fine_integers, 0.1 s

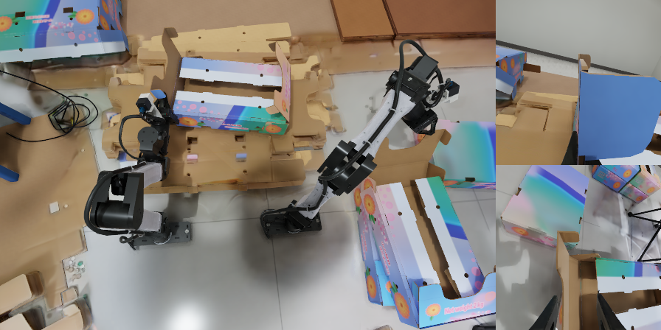R 199 -602 311, -28 -73 -62, -89 -5 45, 36. L 406 178 244, 98 -11 15, -14 -96 25, 3. Camera -151 -29 1017, 36 -6 -93, -8 -100 3
19856,-60230,31095,17870,-13811,3222,3554,40568,17762,24400,18872,1332,21551,303

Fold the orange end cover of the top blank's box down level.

20990,-60733,28327,18197,-13364,2580,3460,40576,17959,24559,18921,1440,21602,0
